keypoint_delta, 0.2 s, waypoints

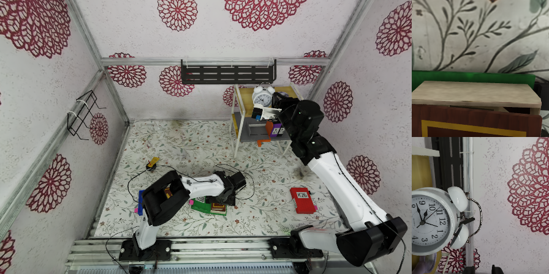R 260 426 548, -14 1 99, -1 -100 1, 17. L 68 862 324, 2 99 14, 100 -1 -9, 80. Camera 880, 0 77 64, 100 0 0

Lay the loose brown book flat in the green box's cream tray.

R500500500500504500500495500 L501500495499503496490499496
